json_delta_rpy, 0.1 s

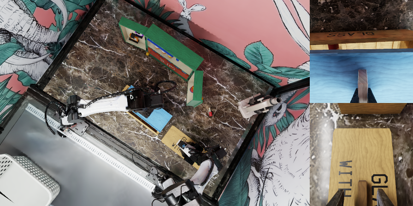R 208 -291 48, 5 61 -79, 100 -9 0, 40. L 263 -16 153, 1 -7 -100, -10 -99 7, 9. Camera 203 -116 1229, 10 7 -99, 53 -85 0

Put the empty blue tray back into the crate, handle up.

{"left": {"position": {"x": -1.2, "y": 1.4, "z": -2.1}, "rotation": {"roll": 0.0, "pitch": -0.1, "yaw": 0.1}, "grip": 0.00}}
